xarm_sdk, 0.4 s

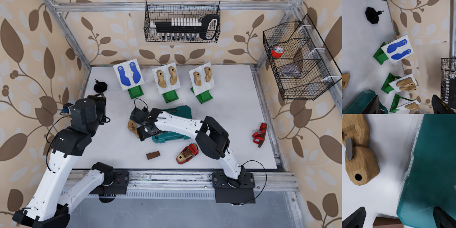R 222 101 80, 17 16 -97, 40 -91 -8, 89. L 264 285 322, 88 10 -47, 48 -21 85, 66. Camera -122 -27 947, 47 3 -88, 1 -100 -2
right.set_servo_cartesian([222.4, 101.5, 80.2, -175.2, -12.6, 22.8])
right.set_gripper_position(795)
left.set_servo_cartesian([263.6, 285.3, 322.2, 119.0, -13.5, 89.2])
left.set_gripper_position(592)

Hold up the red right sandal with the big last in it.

right.set_servo_cartesian([216.7, 58.3, 126.5, -169.0, -9.7, 8.8])
right.set_gripper_position(804)
left.set_servo_cartesian([263.6, 285.2, 322.1, 119.0, -13.5, 89.1])
left.set_gripper_position(589)
